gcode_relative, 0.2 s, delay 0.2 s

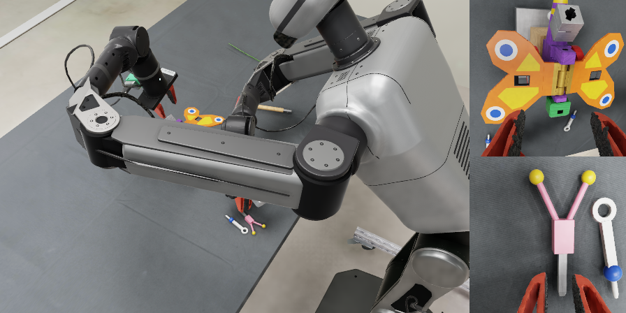R 219 82 28, -18 20 -96, 37 92 13, 17. L 456 42 228, -7 -30 -95, 0 -95 30, 41. Camera -115 694 983, 34 -58 -74, -86 -50 0

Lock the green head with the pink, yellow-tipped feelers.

T1 G91 G1 X0.0 Y0.0 Z0.0 A0.0 B0.0 C0.0 S16.8
T2 G91 G1 X0.0 Y0.0 Z0.0 A0.0 B0.0 C0.0 S42.0
